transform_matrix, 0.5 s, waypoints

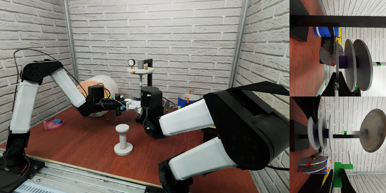R 273 -158 231, 98 21 1, -1 0 100, 13. L 364 -46 164, 45 -89 -4, 4 -2 100, 4. Camera -350 -300 462, 92 24 -32, 25 -97 0
right matrix: -0.207 -0.009 0.978 0.273 0.978 0.001 0.207 -0.158 -0.003 1.000 0.008 0.231; gripper: 0.013
left matrix: 0.895 0.035 0.446 0.364 0.447 -0.023 -0.894 -0.046 -0.021 0.999 -0.036 0.164; gripper: 0.004

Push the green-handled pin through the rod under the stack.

right matrix: -0.207 0.002 0.978 0.273 0.978 0.010 0.207 -0.158 -0.009 1.000 -0.004 0.231; gripper: 0.000
left matrix: 0.895 0.009 0.446 0.361 0.446 -0.001 -0.895 -0.045 -0.007 1.000 -0.004 0.183; gripper: 0.000
